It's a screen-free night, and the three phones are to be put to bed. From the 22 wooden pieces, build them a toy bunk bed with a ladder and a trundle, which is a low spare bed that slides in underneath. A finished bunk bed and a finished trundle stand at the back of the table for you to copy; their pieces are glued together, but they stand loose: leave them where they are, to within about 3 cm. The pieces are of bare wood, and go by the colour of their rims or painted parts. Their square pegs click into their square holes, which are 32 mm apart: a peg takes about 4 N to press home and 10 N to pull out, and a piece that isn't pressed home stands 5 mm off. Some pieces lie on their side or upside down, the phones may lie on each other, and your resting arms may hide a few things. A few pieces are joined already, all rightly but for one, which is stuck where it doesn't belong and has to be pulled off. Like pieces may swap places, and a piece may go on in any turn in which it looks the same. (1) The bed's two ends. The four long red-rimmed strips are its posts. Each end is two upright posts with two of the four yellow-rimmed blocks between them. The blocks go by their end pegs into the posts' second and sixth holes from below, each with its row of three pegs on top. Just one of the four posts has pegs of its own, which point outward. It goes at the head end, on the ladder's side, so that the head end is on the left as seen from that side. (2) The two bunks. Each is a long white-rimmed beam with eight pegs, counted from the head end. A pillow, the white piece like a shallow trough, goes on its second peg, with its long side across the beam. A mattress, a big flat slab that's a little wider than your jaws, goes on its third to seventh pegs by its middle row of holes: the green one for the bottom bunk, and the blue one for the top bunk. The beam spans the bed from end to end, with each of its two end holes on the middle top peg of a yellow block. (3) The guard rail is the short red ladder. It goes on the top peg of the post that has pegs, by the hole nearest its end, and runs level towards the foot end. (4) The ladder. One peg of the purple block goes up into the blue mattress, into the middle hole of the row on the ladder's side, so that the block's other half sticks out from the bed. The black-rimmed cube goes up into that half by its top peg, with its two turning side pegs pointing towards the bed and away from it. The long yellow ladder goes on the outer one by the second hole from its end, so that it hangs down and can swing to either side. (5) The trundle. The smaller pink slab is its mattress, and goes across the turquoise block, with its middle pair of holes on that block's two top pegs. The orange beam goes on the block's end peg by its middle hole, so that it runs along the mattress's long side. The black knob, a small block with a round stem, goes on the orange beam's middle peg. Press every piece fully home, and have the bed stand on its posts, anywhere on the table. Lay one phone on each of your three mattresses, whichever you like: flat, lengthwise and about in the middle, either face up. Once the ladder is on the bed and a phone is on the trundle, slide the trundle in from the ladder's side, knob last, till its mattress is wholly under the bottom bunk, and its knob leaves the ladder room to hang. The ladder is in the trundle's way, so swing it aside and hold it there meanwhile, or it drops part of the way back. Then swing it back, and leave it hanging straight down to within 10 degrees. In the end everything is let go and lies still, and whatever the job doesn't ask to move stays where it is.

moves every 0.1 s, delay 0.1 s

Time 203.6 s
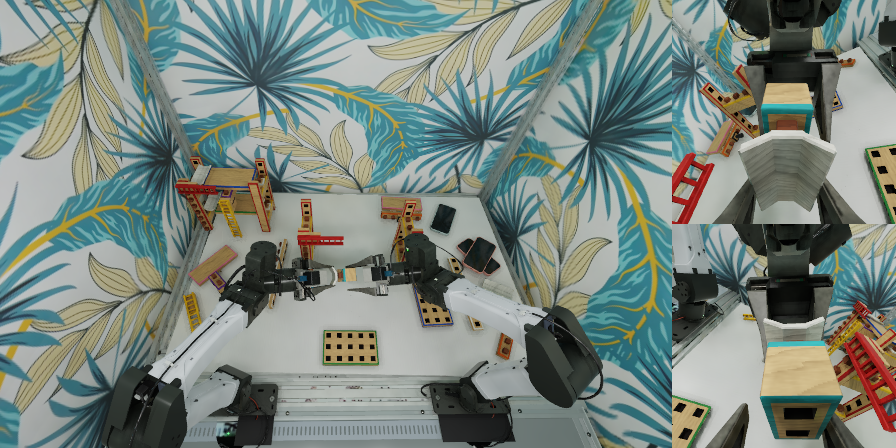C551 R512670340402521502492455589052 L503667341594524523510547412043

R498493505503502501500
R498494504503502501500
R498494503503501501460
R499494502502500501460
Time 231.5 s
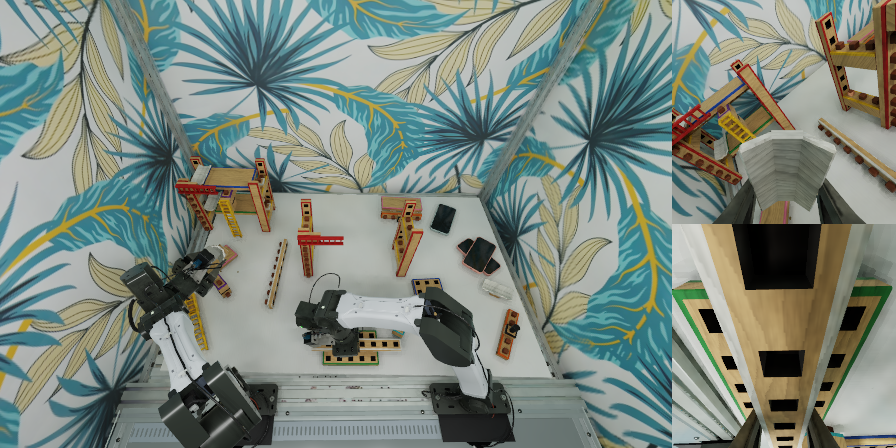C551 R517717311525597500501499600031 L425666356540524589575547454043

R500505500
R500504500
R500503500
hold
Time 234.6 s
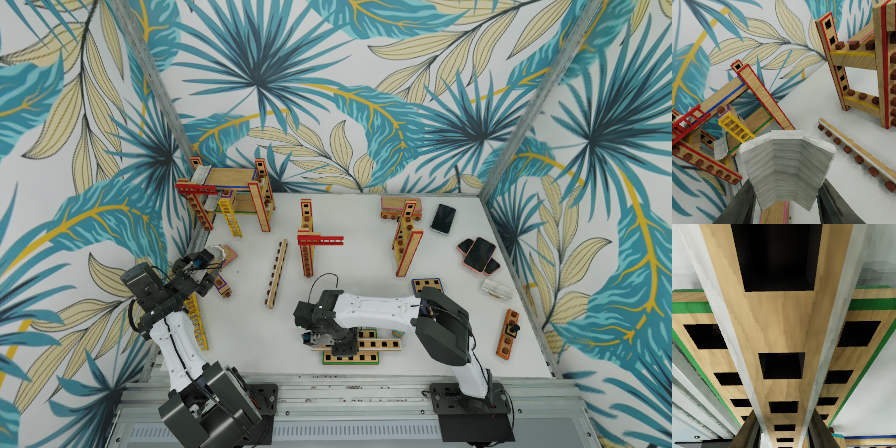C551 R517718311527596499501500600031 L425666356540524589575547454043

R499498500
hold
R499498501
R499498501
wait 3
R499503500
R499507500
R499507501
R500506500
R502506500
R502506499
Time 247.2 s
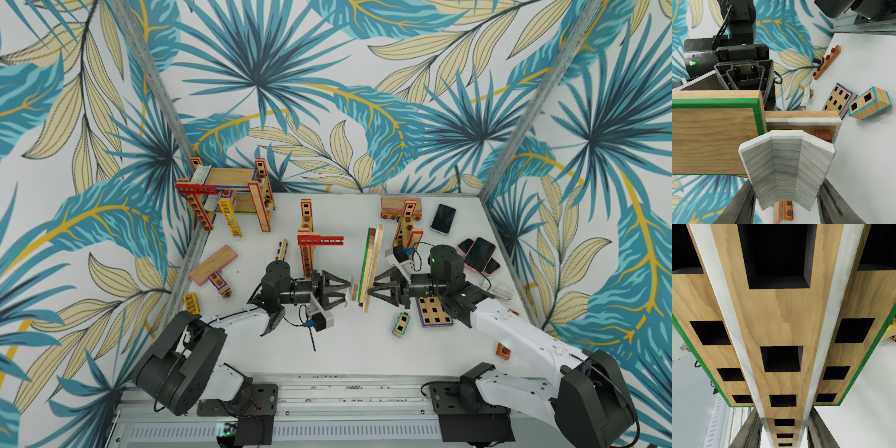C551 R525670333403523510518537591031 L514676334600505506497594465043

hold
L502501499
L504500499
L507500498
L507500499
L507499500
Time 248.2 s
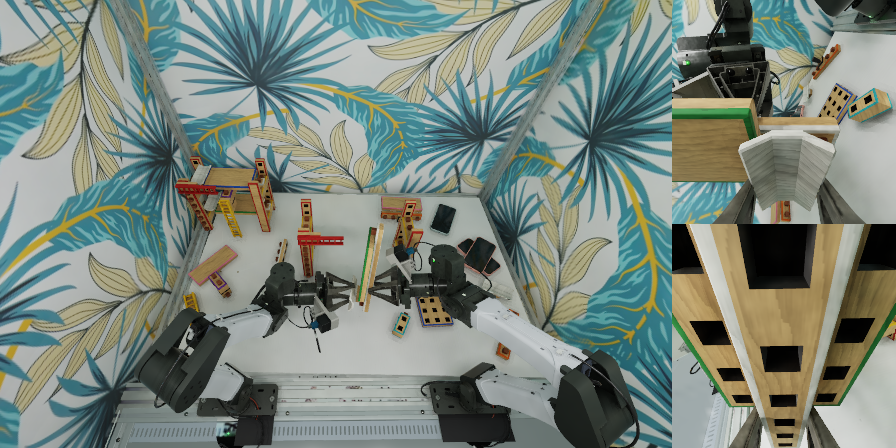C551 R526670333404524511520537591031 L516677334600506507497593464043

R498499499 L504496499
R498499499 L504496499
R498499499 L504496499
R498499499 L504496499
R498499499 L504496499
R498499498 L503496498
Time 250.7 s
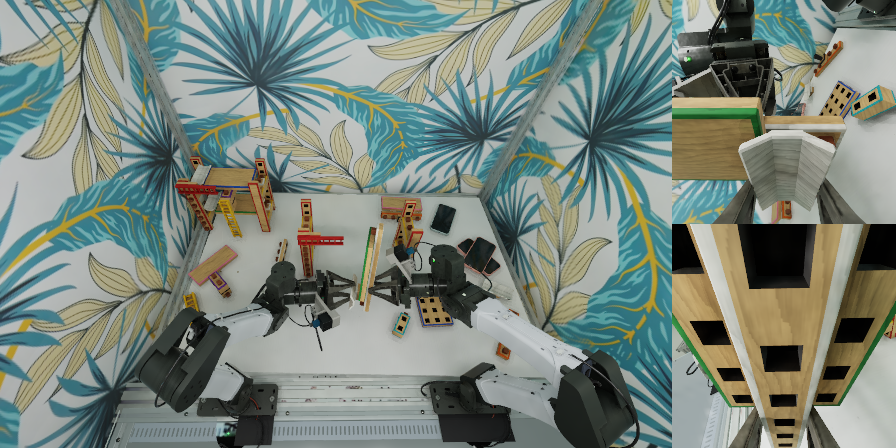C551 R526671334404525512521537591031 L517677335599506508497593464043

R497497498 L504499497
R497497497 L504499497
R497497497 L504499497
R497497497 L504499497
R497497497 L504498497
R497497497501498502490 L504498497
R497496497501497502490 L503498497
R497497497501497502490 L503498497
R497497497501497502490 L503498497
R497497497501498502490 L503498497
R497497497501498502490 L504498497
R497497497501497502490 L504498497
R497496497501497502490 L503498497
R496495496502497502490 L506499496499505499490
R495494496502497502490 L509500496499507498490
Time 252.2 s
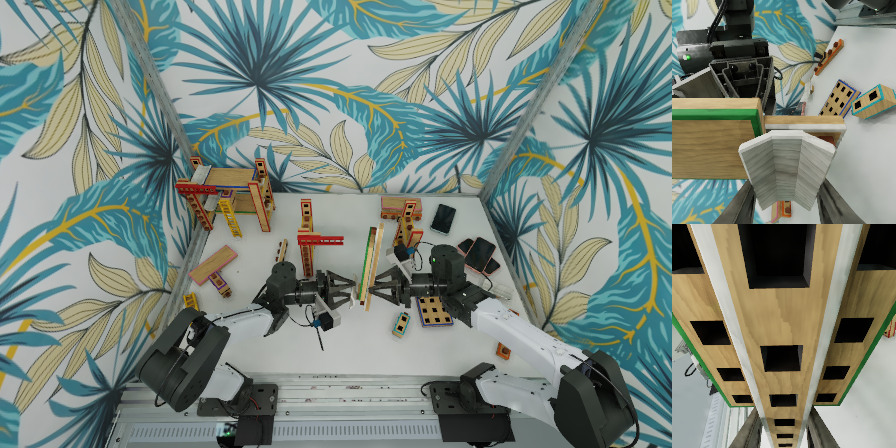C551 R527671334404525513522537590031 L517677335599507509497593464043

R494493496503496502490 L509499494499508498490
R492490494504495504490 L508496491500508498490
R491488493505494505490 L506494489501507498490
R491487493505494505490 L506493489502507498490
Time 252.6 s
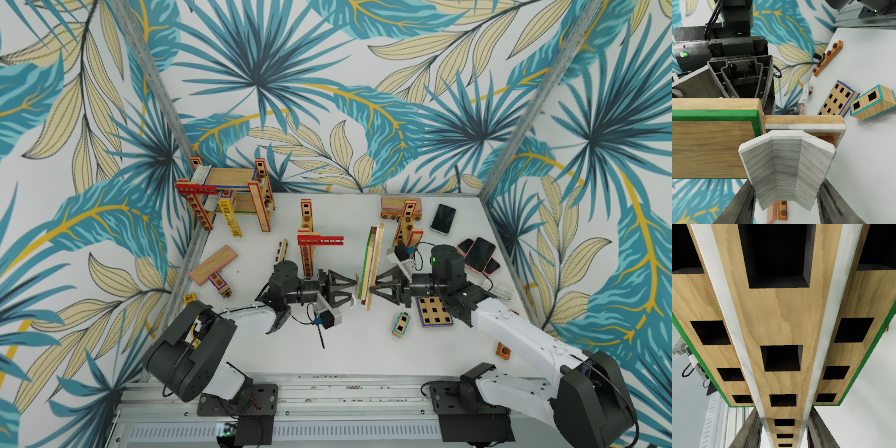C551 R527672335405527515525538589031 L518678336599506508497592462043

R492489493504494504490 L505494492502506498490
R493491493503494504490 L503495494502504498490
R494492493503495504490 L502495496501504498490
R493492493503495504490 L502495495501504498490
R493492493503495504490 L503495495502504499490
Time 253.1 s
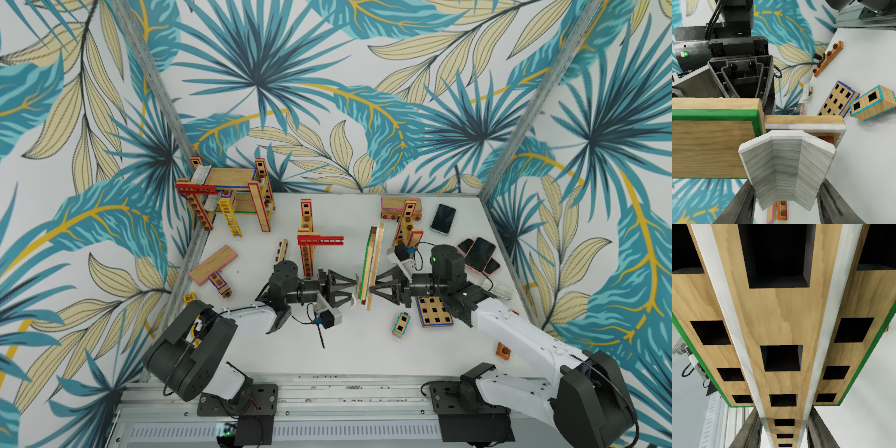C551 R527672335405527515525538589031 L518678336600506508497592461043

R493492493502495503490 L503495495502504499490
R493492493502495503490 L503495495502504499490
R493492493502495503490 L503495495502504499490
R493492493502495503490 L503495495502504499490
R493492493502495503490 L503495495502504499490
R493492493502495503490 L503495495502504499490
R493492493502495503490 L503495495502504499490
R493492493502495503490 L503495495502504499490
R493492493502495503490 L503495495502504499490
R493492493502495503490 L503495495502504499490
R493492493502495503490 L503495495502504499490
R492491492503494504490 L506497494501506498490
R491490492504494504490 L509499494501509496490
R491489492504494504490 L509499494501509497490
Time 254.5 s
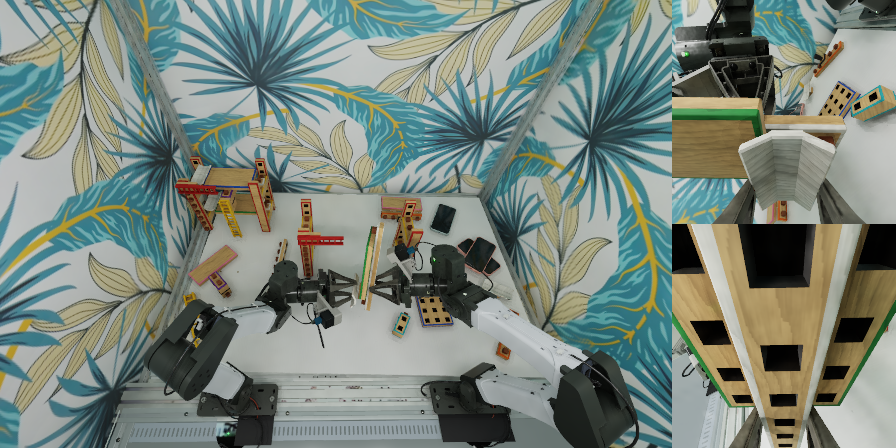C551 R528672335405527516525538589031 L518679337600505507498592461043

R490487491505493505490 L510497491501509497490
R488484490506491506490 L509494487502509498490
R488483490506491506490 L509493487502508498490
R488483490506491506490 L508493487502508498490
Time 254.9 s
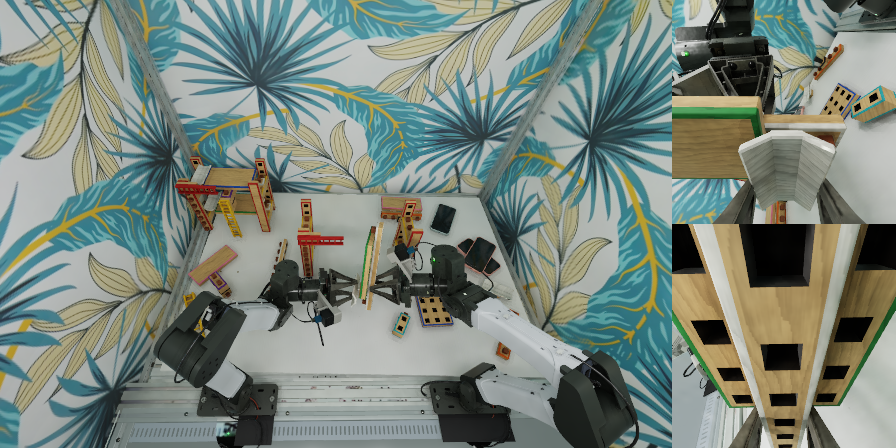C551 R528673336405528516527538589031 L518679337600504505498592461043

R490485490505492506490 L507494490502506498490
R491487490504492505490 L506495492501505499490
R492489490503492505490 L504495495501504499490
R492489490503492505490 L504496495501504499490
R492489490503492505490 L504496495501504499490
R492489490503492505490 L504496495501504499490
R492489490503492505490 L504496495501504499490
R492489490503492505490 L504495495502504499490
R492489490503492505490 L504495495502504499490
R492489490503492505490 L504495495502504499490
R492489490503492505490 L504495495502504499490
R492489490503492505490 L504496495502504499490
R492489490503492505490 L504496495502504499490
R492489490503493505490 L504496495502504499490
R492489490503493505490 L504495495502504499490
R492489490503492505490 L504495495502504499490
R492489490503492505490 L504496495502504499490
R491489489503492505490 L501497496501503499490
R491489489503492505490 L499498498
R491489488503492505490 L496499499501502500490
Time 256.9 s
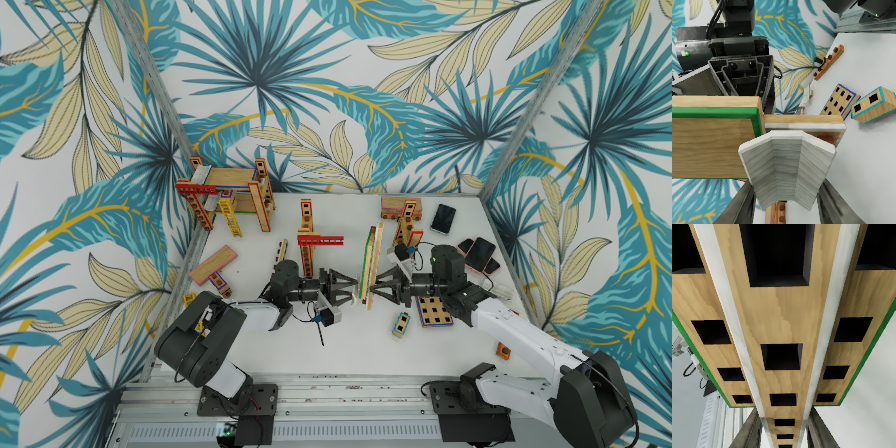C551 R528673336405528516527538589031 L518679337600504505498592461043

R491489488503492505490 L494500500500501500490
R491490488503492505490 L492501501
R492491489502492504490 L493502501
R494492491502494504490 L494502501
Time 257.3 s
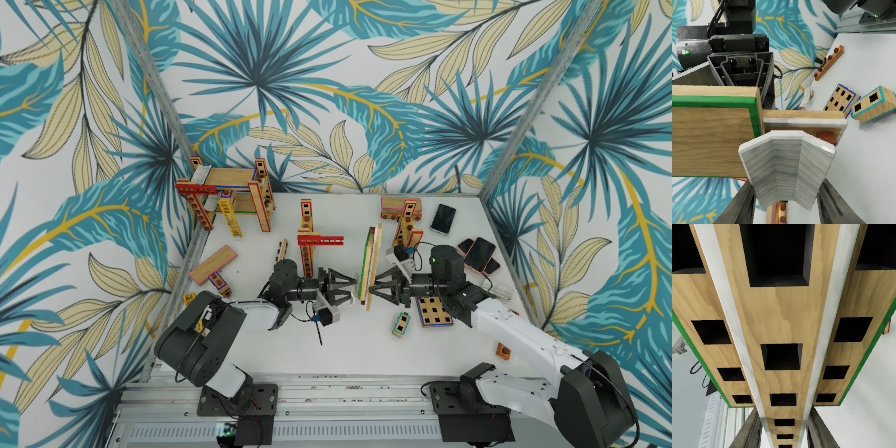C551 R527671334404526514523537590031 L518679338600503504498592461043

R495494493501495503490 L495502501
R495494493501495503490 L495502501
R496494494501496503490 L495503501
R496495495501496503490 L496503502
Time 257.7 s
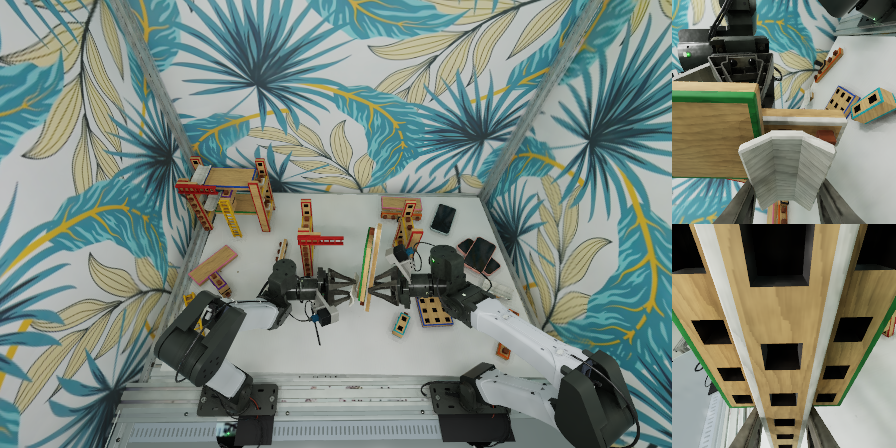C551 R526671334404525513521536591031 L517679337600503503498592462043

R497496495500497502490 L496503501
L498503500
R502505504498502498490 L499503500
R505508508497505497490 L499502500
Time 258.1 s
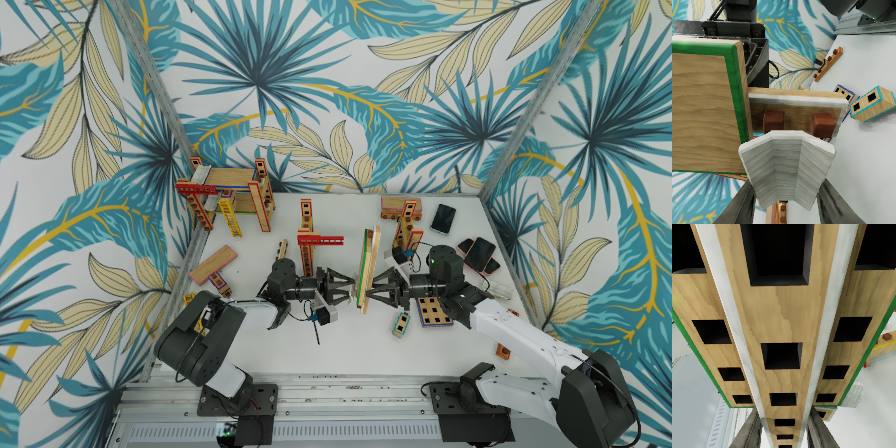C551 R524668330402520506512534593031 L517679338600503503498592461043

R505508509497505497490
R504508507497505497490
R503508506497504497490
R503507505498503497490
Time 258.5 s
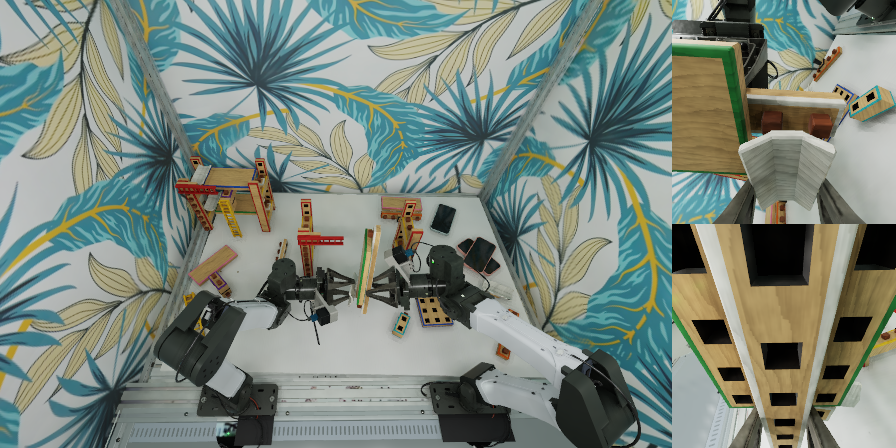C551 R524668331403521507515535593031 L517679338600504503498592461043

R502505503498502498490
R501503502
hold
hold
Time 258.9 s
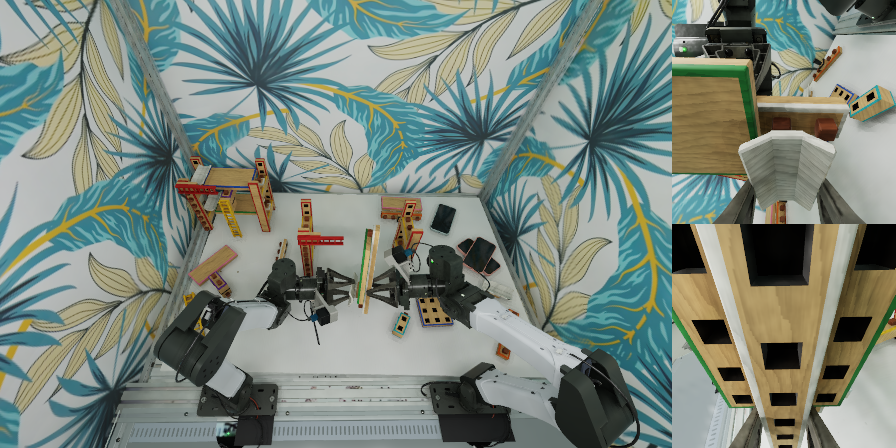C551 R525670332403524509517537591031 L517679338600504503498592461043

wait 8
L497500500
L495500500
L496499500
L497498501
L498497500
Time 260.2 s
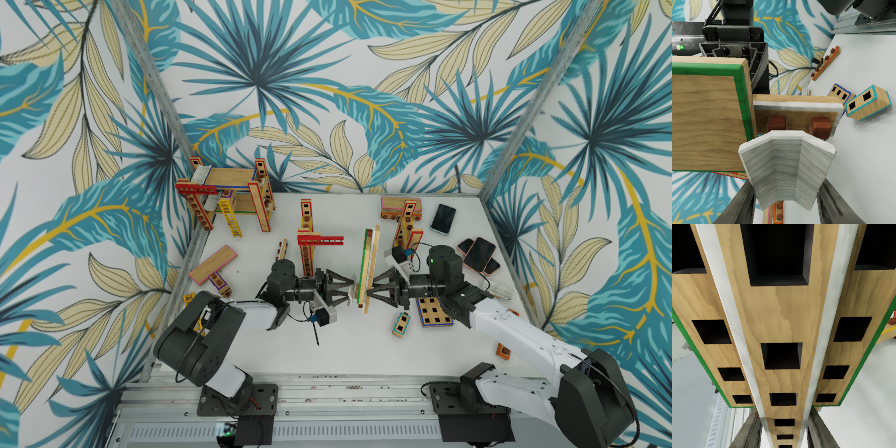C551 R525670332403524509517537591031 L516680338600504504498592460043

L498498500
L498498500
L498498500
L499498499
L500498499
hold
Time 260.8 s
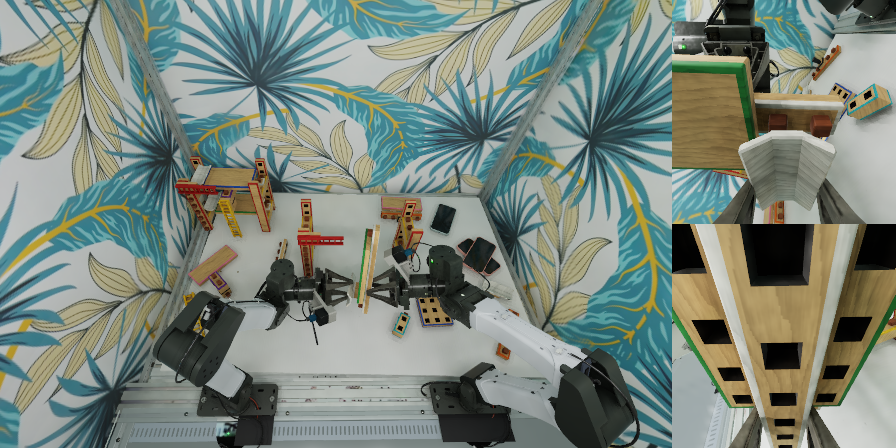C551 R525670332403523509517537591031 L516680338600504504498592460043

hold
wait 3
L498499501
L495499501
L496500501
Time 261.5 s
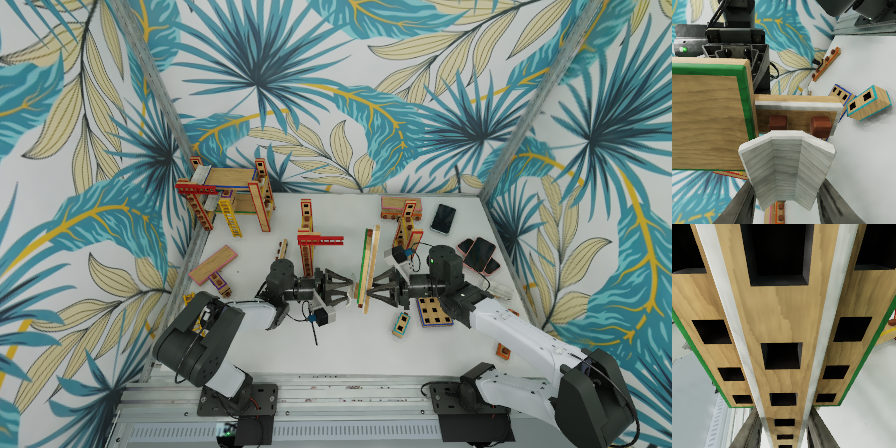C551 R525670332403523509517537591031 L515680338600504504498592461043

L498501500
L500502499
L500502499
L500502499
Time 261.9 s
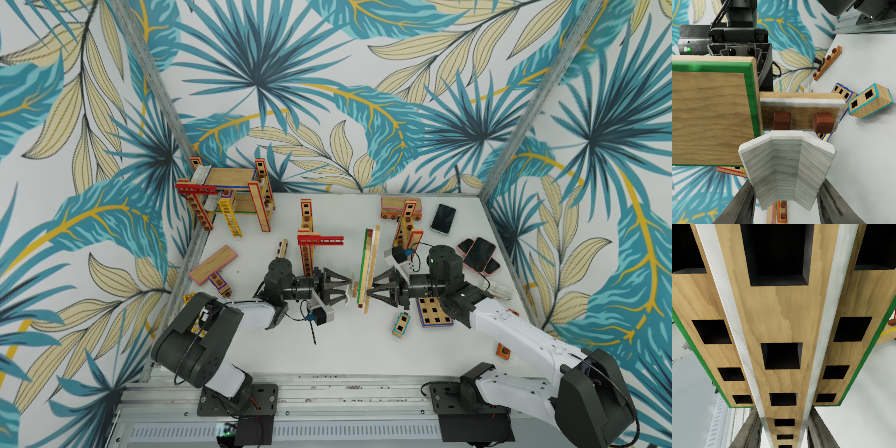C551 R525670332403523509517537591031 L515679338600503503498592461043

L500502500
L500502500
L500502500
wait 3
L500502500
hold
L498502497499496502490
L496503494498493504490
L495494489501493503490
L497484486505495500490
L500488490504497500490
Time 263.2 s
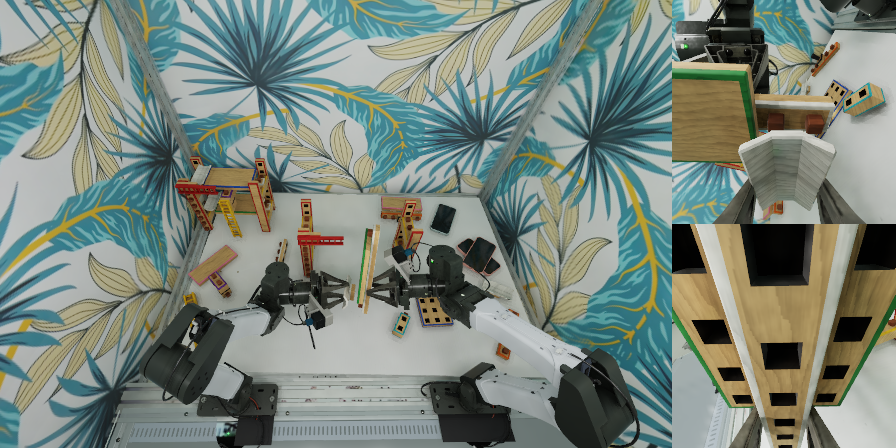C551 R525670332403523509517537592031 L512678335600505508498592462043

L501496495
L502501500
L502501501
L502500500
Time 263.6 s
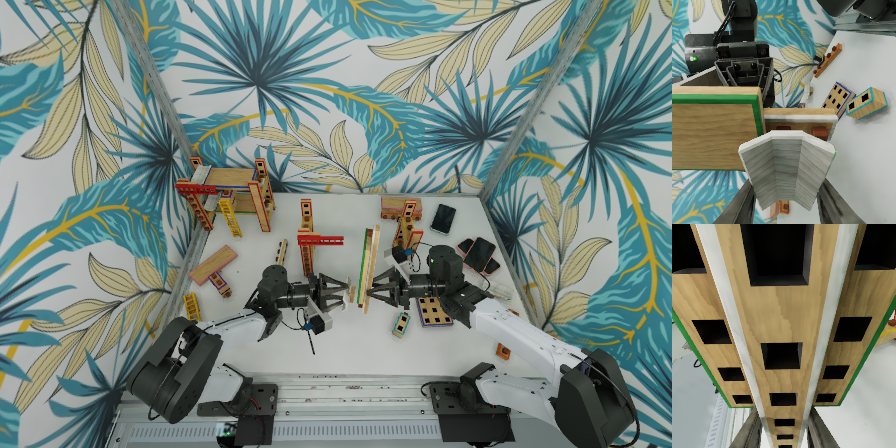C551 R525670332403523509517537592031 L512677333599506509498593463043

L502499500
L502498500
L501498500
hold
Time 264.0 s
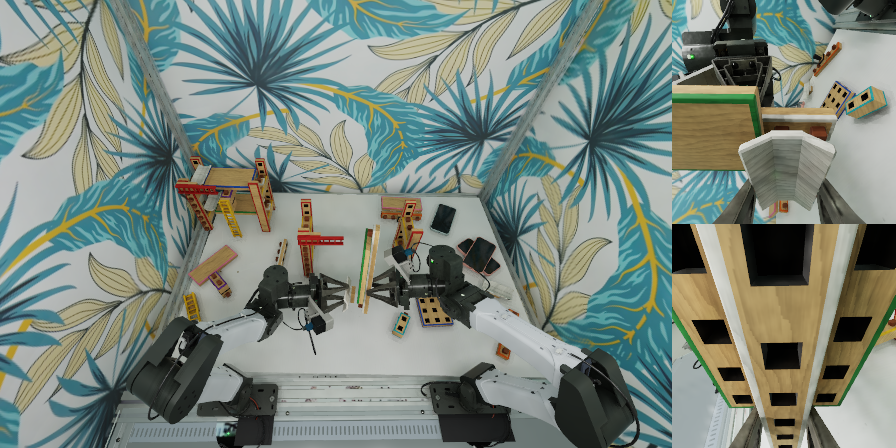C551 R525670332403523509517537592031 L512677333599506510498593462043

L500498500
hold
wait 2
L504499499
L507499499
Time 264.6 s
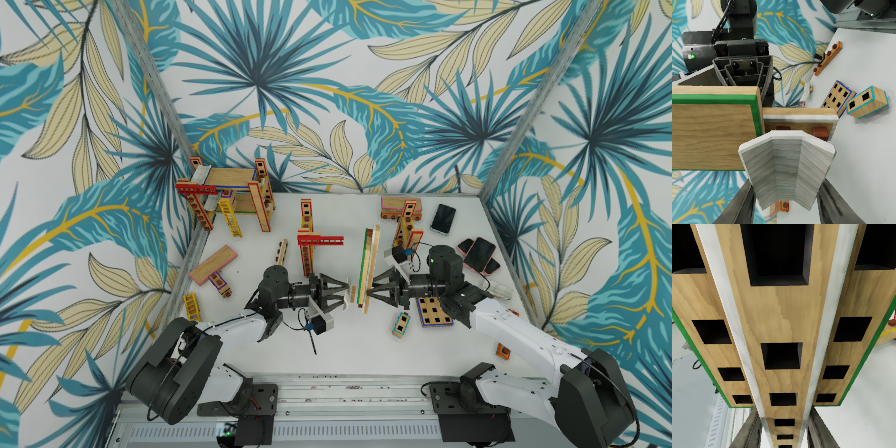C551 R525670332403523509517537592031 L513677333599506510498593463043

L507499499
L506499501
L507499503
L508498503
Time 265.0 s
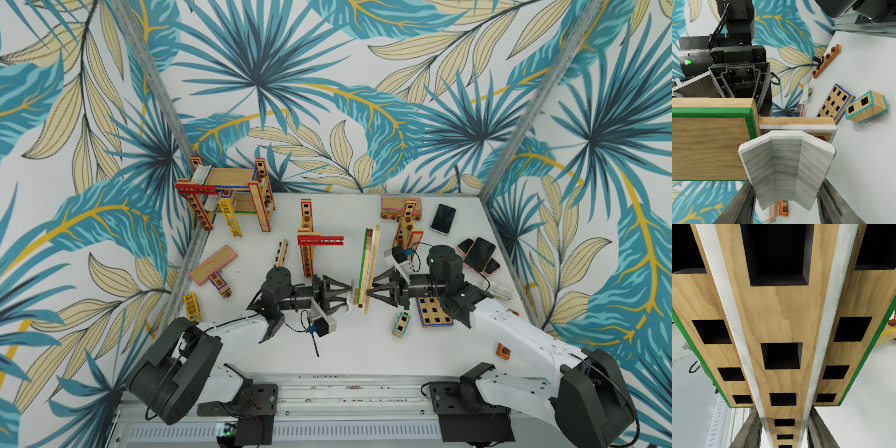C551 R525670332403523509517537592031 L515677332599506509498593463043

L508498503
L506497504
L506497503
L505497503
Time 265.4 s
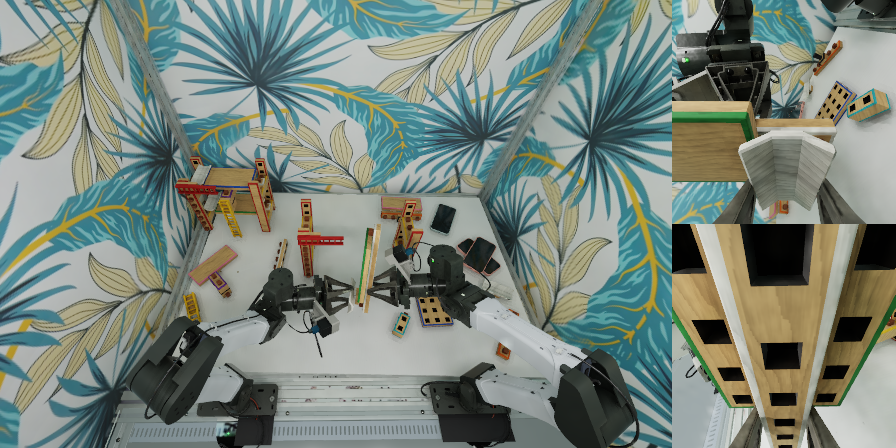C551 R525670333403523510518537591031 L515677332599507511498593463043

L505497502
L505497502
L505497502
L504496502
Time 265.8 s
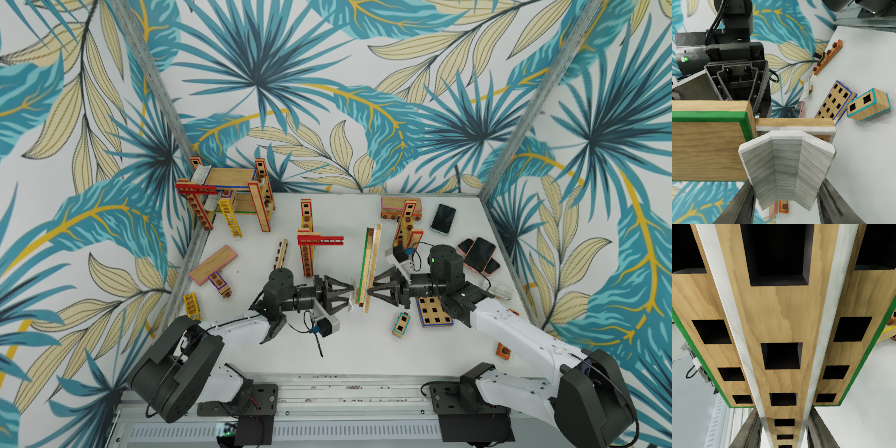C551 R525670333403524510518537591031 L516678333599507511498593463043

R499499498 L504495501
R498498497 L503495500
R498498497 L503495500
R498498497 L503495499
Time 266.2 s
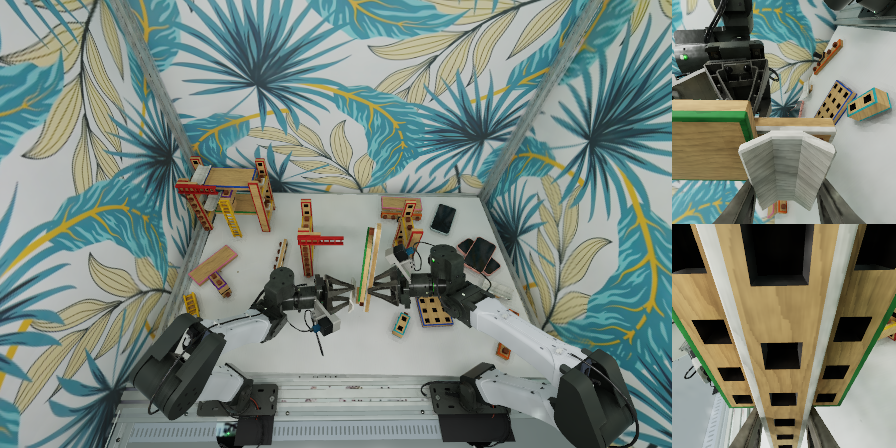C551 R526670333404524511519537591031 L516678333599507512498592462043

R498498497 L503495499
R498498497 L503495499
R497499496 L502494499
R497501496 L501493500
R497503495499498500490 L501490501503500498490
R497505494498498499490 L501487502504500497490
R497507493497498499490 L501484503505500497490
R498509492496497498490 L501481504506500496490
R498511492495497498490 L501478504507500496490
R498513491494497497490 L501477504507500495490
R498509492496497499490 L502483501505500497490
R499507494497498499490 L502488501504499498490
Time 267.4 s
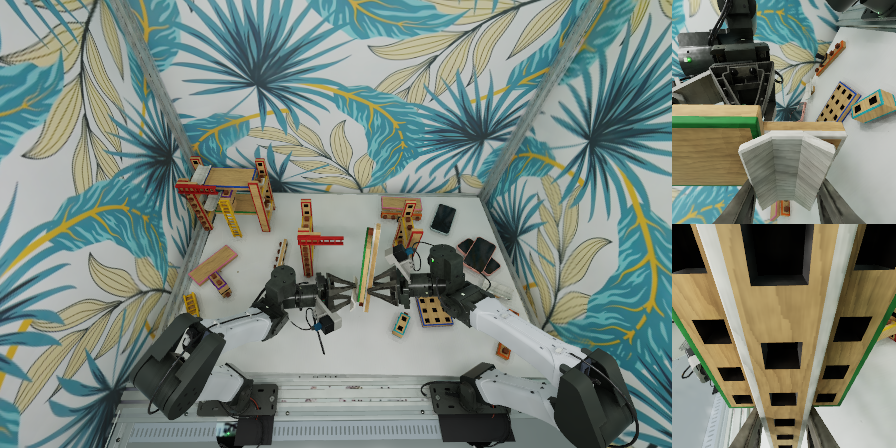C551 R525670333403524510519536591031 L517676333599506510498593463043

R500508495497499499490 L501490502503499498490
R500506496 L500493501502499499490
R500504497498499500490 L500496501
R500502498499499500490 L500499501500499500490
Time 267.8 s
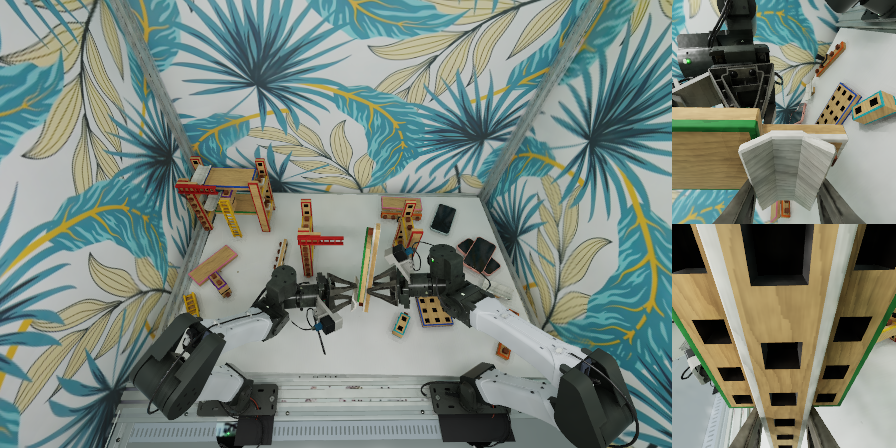C551 R525670333403524510519537591031 L517676333599506510498593463043

R500500498500500500490 L500502500499499501490
R500500498 L500502500
L500502500
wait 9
L500501500500501500490
L499501501501502498490
hold
R500499498
R498496497502498502490 L501498497501503499490
R496493497503498503490 L503497493501505499490
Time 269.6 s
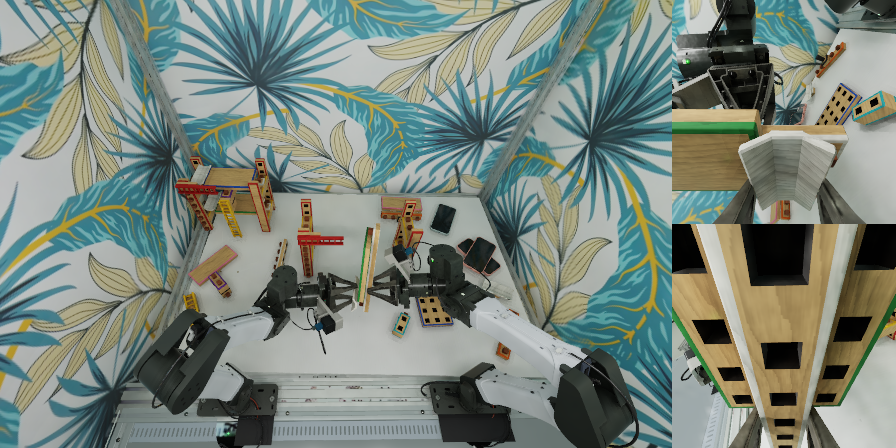C551 R525670333404524511520537591031 L518676333599505510499593463043

R495492497504497503490 L505496491501506499490
R495491497505497503490 L506496490501506498490
R494489497506497504490 L507495487501508498490
R493487497506496504490 L508494485502509498490
R492486497507496505490 L509493482502510498490
R491484497508496505490 L510493481502511498490
